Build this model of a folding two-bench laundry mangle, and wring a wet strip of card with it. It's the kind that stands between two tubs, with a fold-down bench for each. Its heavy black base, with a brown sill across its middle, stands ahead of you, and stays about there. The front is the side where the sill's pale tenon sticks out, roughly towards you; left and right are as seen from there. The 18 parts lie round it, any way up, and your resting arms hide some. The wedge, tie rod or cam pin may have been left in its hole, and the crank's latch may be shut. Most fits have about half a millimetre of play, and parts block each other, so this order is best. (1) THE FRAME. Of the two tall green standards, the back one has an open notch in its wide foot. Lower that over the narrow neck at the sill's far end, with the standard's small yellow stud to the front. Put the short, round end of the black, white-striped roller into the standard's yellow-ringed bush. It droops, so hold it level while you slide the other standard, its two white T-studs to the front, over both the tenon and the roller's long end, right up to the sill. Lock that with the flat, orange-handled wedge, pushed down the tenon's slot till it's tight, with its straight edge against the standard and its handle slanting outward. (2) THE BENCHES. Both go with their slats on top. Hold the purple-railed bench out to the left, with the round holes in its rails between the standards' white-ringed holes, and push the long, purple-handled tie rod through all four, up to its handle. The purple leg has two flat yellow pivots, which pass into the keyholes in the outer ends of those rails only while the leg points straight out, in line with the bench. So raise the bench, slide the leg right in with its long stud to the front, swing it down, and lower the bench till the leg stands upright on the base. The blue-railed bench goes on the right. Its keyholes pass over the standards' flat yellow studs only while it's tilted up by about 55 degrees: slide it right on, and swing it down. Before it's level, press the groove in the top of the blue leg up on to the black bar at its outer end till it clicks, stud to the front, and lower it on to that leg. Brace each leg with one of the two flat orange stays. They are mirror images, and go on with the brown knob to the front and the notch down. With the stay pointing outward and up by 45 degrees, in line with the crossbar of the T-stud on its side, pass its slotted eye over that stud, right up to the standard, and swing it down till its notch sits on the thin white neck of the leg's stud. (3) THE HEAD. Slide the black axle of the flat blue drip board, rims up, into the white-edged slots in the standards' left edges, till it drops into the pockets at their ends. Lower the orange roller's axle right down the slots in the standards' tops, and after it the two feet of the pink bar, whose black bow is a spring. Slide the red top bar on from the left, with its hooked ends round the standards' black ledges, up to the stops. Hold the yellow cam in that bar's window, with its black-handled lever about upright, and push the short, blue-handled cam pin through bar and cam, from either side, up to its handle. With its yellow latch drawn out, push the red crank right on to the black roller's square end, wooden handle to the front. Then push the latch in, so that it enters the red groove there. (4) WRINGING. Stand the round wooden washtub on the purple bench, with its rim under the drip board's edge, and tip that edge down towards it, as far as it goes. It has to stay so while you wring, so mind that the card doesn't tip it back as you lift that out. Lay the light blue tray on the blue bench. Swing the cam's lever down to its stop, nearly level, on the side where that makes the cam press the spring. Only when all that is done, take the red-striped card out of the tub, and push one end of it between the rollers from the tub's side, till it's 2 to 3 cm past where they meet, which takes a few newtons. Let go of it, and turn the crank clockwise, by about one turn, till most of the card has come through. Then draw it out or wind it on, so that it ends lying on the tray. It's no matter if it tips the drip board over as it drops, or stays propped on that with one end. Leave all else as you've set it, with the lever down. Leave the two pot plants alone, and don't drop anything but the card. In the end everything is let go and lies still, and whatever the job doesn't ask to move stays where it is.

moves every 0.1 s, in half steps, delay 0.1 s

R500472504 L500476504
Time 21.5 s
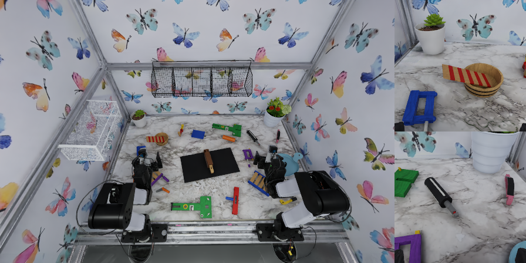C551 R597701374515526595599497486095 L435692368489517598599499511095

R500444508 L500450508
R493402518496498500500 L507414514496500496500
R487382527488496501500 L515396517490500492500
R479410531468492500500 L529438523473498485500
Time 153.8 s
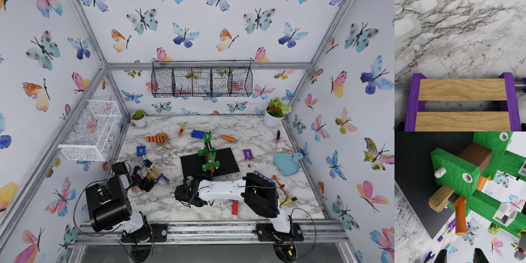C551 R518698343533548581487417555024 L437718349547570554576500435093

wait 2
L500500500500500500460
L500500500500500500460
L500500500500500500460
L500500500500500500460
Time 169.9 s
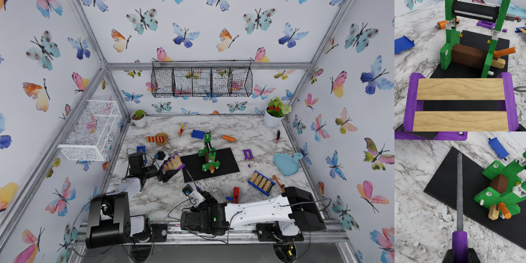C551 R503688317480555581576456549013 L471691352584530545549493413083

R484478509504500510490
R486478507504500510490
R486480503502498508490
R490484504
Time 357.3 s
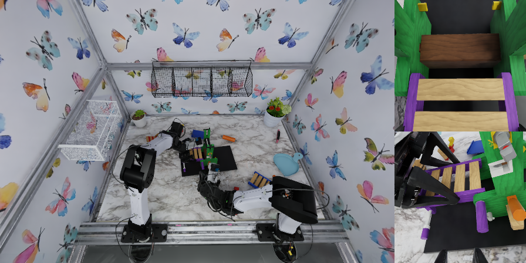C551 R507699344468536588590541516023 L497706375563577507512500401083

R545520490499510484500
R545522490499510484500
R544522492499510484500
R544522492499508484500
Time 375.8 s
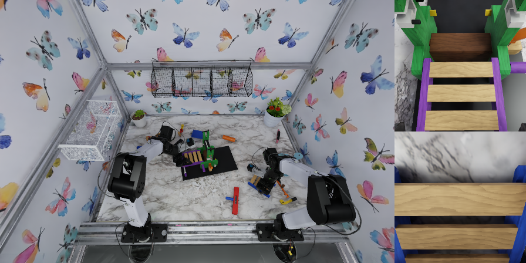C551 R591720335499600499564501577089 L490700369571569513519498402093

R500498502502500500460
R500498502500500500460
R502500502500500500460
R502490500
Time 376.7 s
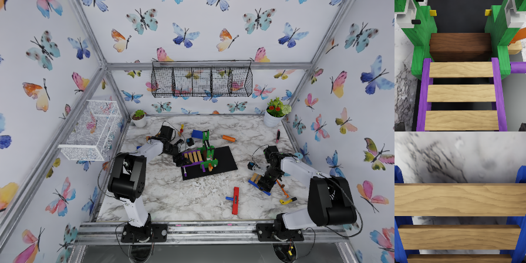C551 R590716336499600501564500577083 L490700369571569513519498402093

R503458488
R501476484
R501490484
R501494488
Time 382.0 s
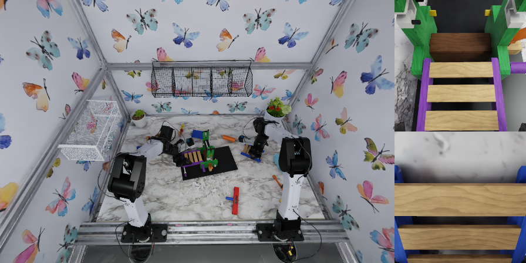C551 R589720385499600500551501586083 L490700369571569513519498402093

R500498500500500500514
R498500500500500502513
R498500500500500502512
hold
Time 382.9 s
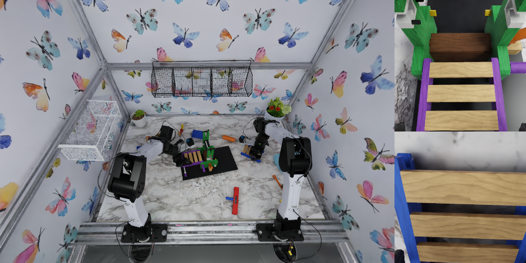C551 R589718383498600495550505586094 L490700369571569513519498402093

R486382493506498548500
R491380486507498554500
R487378483509498557500
R485378487515496559500
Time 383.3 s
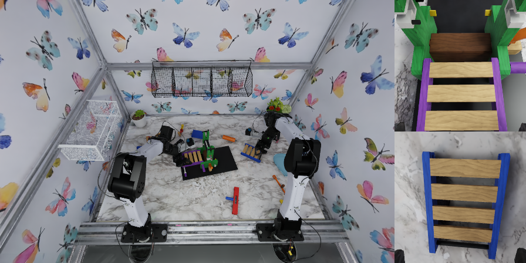C551 R591705384478598498550513586094 L490700369571569513519498402093

R480376491519496559500
R484386501527496557500
R487396513535496556500
R495430524542496552500
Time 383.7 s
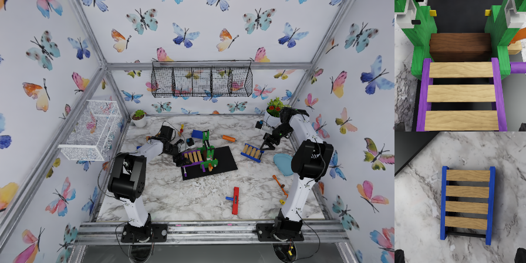C551 R593693384455589506547518586094 L490700369571569513519498402093

R500458534546496550500
R504498532546496548500
R506526532548498546500
R501514530540498534500
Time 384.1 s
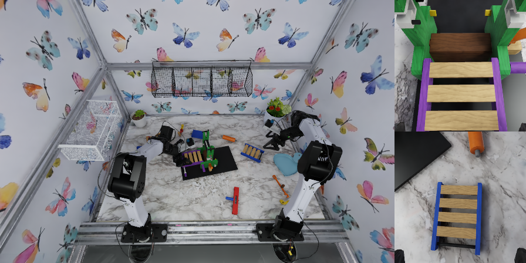C551 R596693386437576519545515588094 L490700369571569513519498402093

R503516526543498532500
R507522522547500532500
R502524510537498530500
R506528498535502530500
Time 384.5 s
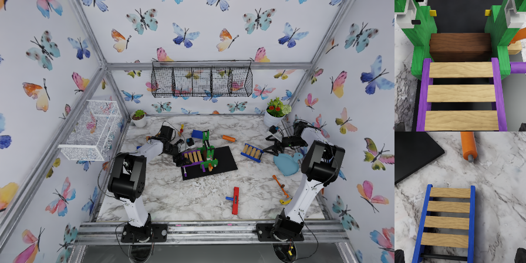C551 R598701386428563529545510589094 L490700369571569513519498402093

R506530496537504530500
R500528490529502527500
R503526488527506525500
R502518492527506523500
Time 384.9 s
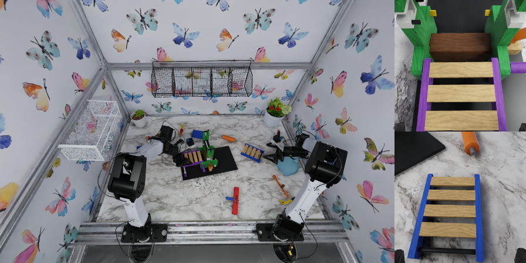C551 R601709383423551538547505588094 L490700369571569513519498402093

R499520484523506523500
R498510492519504519500
R488502503515502515500
R477498511511500513500
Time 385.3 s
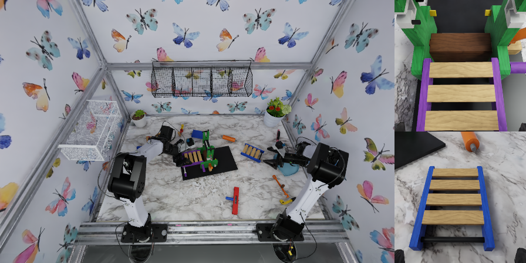C551 R601714379421543544550502587094 L490700369571569513519498402093

R471498513508498510500
R471496513505498512500
R469496511503498512500
R470498507501498512500
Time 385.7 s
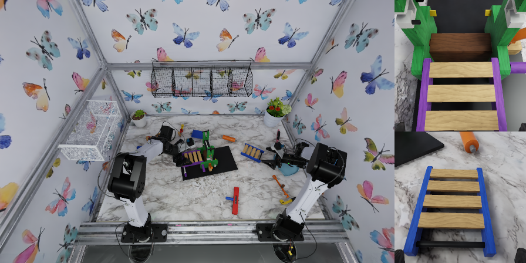C551 R600716380421542545550499587094 L490700369571569513519498402093

R472498507499500512500
R474496507501500512500
R478494507501498512500
R484490505502498510500
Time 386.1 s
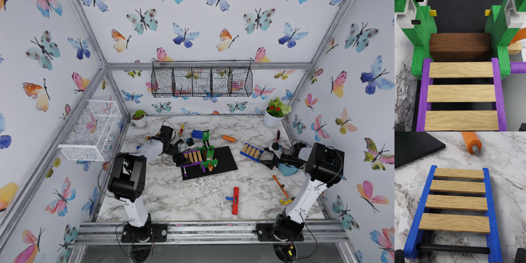C551 R597717381421541545550500587094 L490700369571569513519498402093

R486488505502498510500
R486488505502498510500
R488488505502498510500
R486488503502498510500
R488490503502498510500
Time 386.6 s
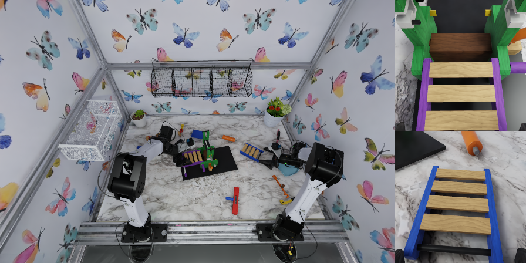C551 R597717381420540545550501587094 L490700369571569513519498402093

R494492504502500506500
R498496502
hold
hold
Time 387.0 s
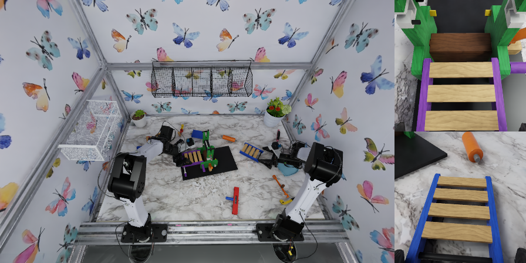C551 R595716381419537545549502587094 L490700369571569513519498402093

hold
hold
R482508505498508500500
R463514514498516498500
R453518522500516496500
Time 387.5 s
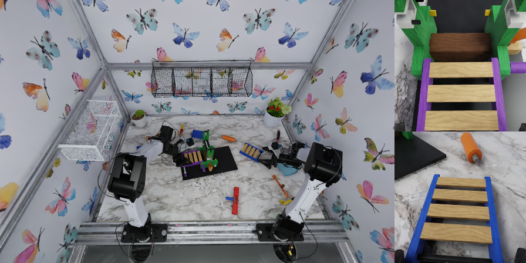C551 R594717381419536546551503586094 L490700369571569513519498402093

R460514538500514494500
R484510545502514492500
R496508542502514492500
R505510528500512492500
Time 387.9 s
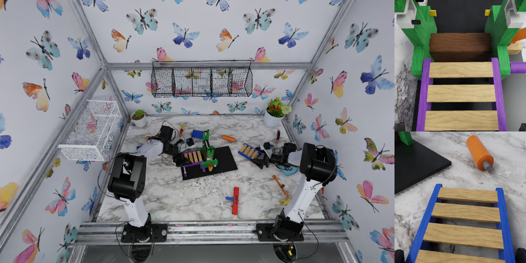C551 R585718384419535548552504585094 L490700369571569513519498402093

R507514516500508492500
R510514510498508492500
R510514508498506492500
R510514506498506492500
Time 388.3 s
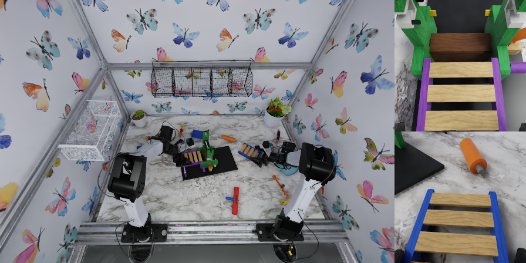C551 R584718386420535550554504584094 L490700369571569513519498402093

R510514504500504492500
R508512504500504494500
R506508502
R504504502
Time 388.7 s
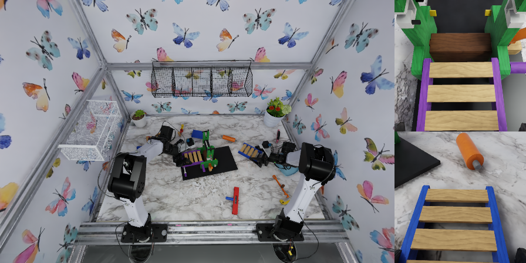C551 R585720386422537551556503583094 L490700369571569513519498402093

hold
hold
hold
R500500498500500500460
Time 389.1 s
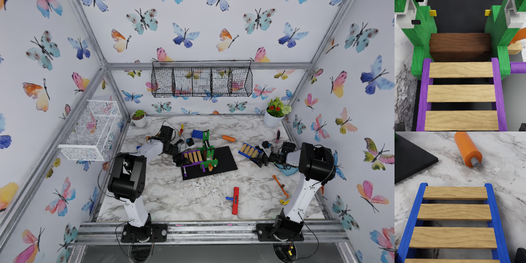C551 R586720386423538551556502583094 L490700369571569513519498402094

R500498498500500500460
R500498498500500500460
R500498498500500500460
R500500498500500500460
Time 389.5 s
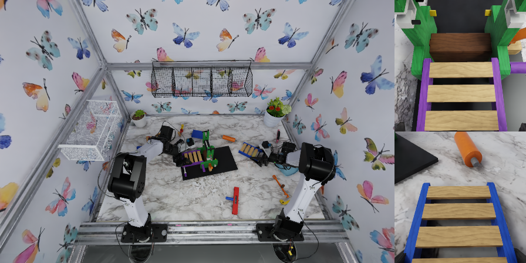C551 R586720386423538551556502583083 L490700369571569513519498402094

R500490498
R502480498
R502466498
R500452498
R500436500
R502422504
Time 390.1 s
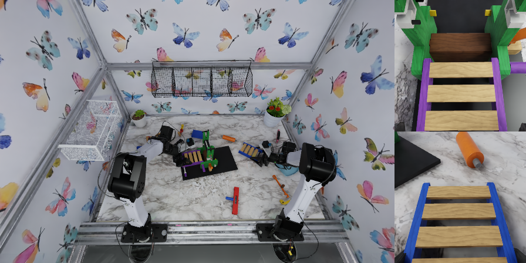C551 R585718385423539550556505583083 L490700369571569513519498402094

R502436506
R502452508
R502468510
R504472510
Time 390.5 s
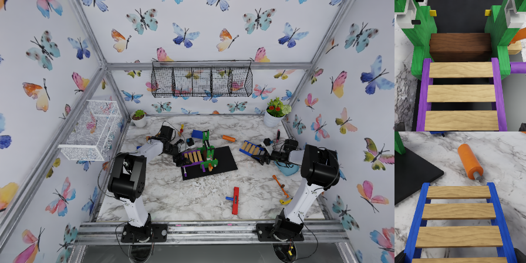C551 R585713385423539550556505583083 L490700369571569513519498402094

R503472512506500498490
R505472512508500498490
R503472512508500498490
R504478508506500498490
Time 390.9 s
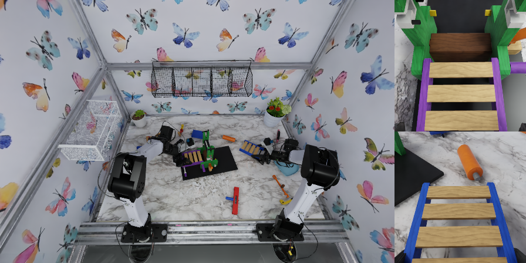C551 R585712385423539550556504583083 L490700369571569513519498402094

R500486504
hold
hold
hold
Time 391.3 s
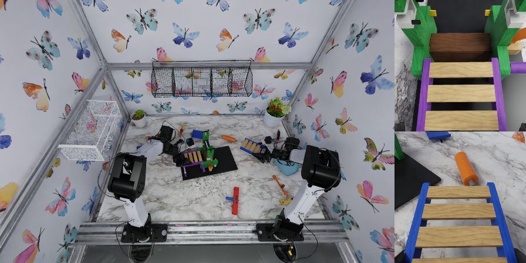C551 R586709386423538551556502583083 L490700369571569513519498402094

hold
L482500505498486506500
L463500512495472512500
L443496515495458518500
L425488516497450520500
L415476518501444520460
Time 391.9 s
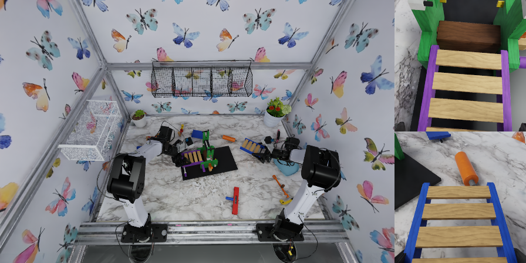C551 R586709386423538551556502583083 L487701370567573517530495405094

L413474520503444520460
L413478516501442518464
L413480514501442518485
L411480510503440516492
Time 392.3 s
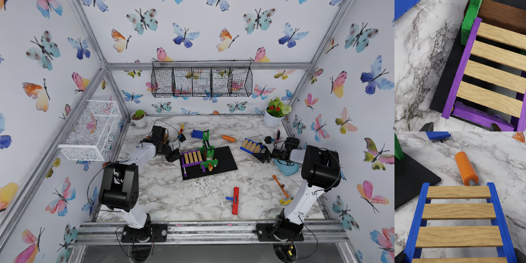C551 R586709386423538551556502583083 L475698372554578532553497415043

L409478510505440514500
L409478510509438512500
L409480514511438513500
L409490514514438511500
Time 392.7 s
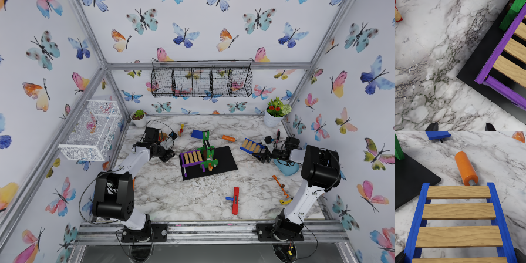C551 R586709386423538551556502583083 L464695372540580544574501433039

L409496514516438511500
L407506510518438509500
L408508508518438509500
L408508506520438509500
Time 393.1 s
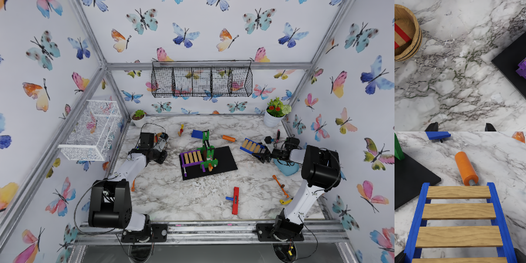C551 R586709386423538551556502583083 L454697372525581554588504452039

L408506506522438509500
L410502500526438507500
L408500498526436507500
L410498492528438507500
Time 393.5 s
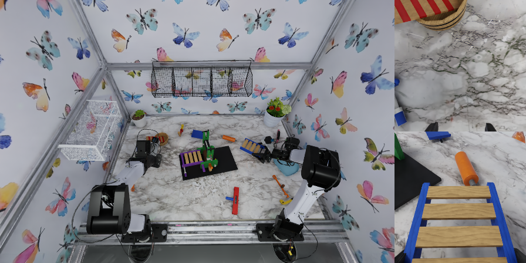C551 R586709386423538551556502583083 L441704368506579561598507481039

L414496490528440507500
L434488495524456507500
L438486495524460505500
L442484497524462505500
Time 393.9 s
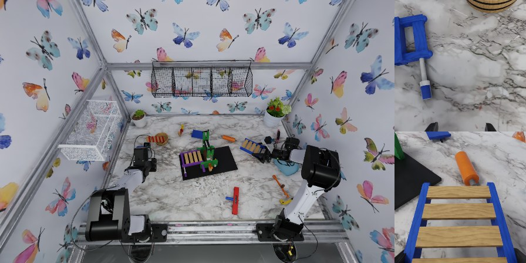C551 R586709386423538551556502583083 L432707365491576565600509504039

L444488491522466507500
L454494502518474507500
L461494512514480507500
L467496518512484507500
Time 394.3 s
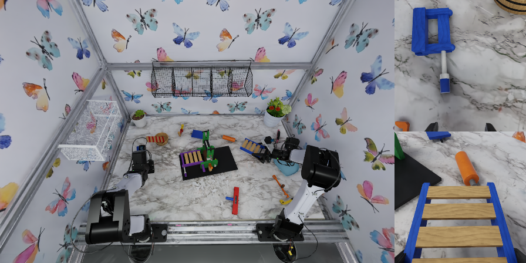C551 R586709386423538551556502583083 L427709363483573567598508516039

L471504515508488506500
L473502515508488508500
L473500515508490508500
L473502515508490506500
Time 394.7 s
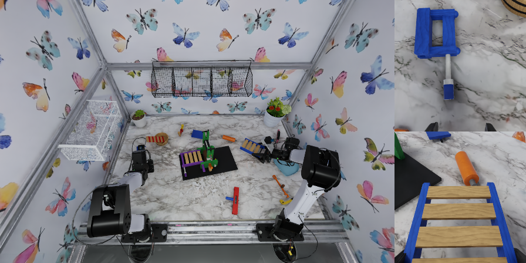C551 R586709386423538551556502583083 L426711365482572567598508518039

L473500513508490506500
L478494509508490506500
L482488509508492506500
L482488507508492506500
